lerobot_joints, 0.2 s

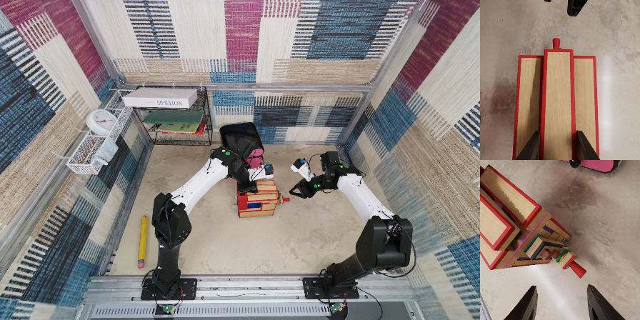R joints 2 90 74 -55 -37 -33, 339 -195 158, 22 61 -76, 69 -65 -32, 50. L joints -36 114 112 -67 24 45, 330 -22 190, 1 -53 -85, -100 -7 3, 31. Camera -105 47 911, 63 -1 -78, -1 -100 1
{"right_j1.pos": 1.8, "right_j2.pos": 90.5, "right_j3.pos": 73.5, "right_j4.pos": -54.6, "right_j5.pos": -37.3, "right_j6.pos": -32.9, "right_grip.pos": 56, "left_j1.pos": -36.4, "left_j2.pos": 113.9, "left_j3.pos": 112.4, "left_j4.pos": -67.1, "left_j5.pos": 23.5, "left_j6.pos": 45.0, "left_grip.pos": 35}

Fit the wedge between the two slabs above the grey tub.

{"right_j1.pos": 1.8, "right_j2.pos": 90.5, "right_j3.pos": 73.5, "right_j4.pos": -54.6, "right_j5.pos": -37.3, "right_j6.pos": -32.9, "right_grip.pos": 56, "left_j1.pos": -36.1, "left_j2.pos": 113.8, "left_j3.pos": 110.5, "left_j4.pos": -65.5, "left_j5.pos": 23.6, "left_j6.pos": 45.5, "left_grip.pos": 0}
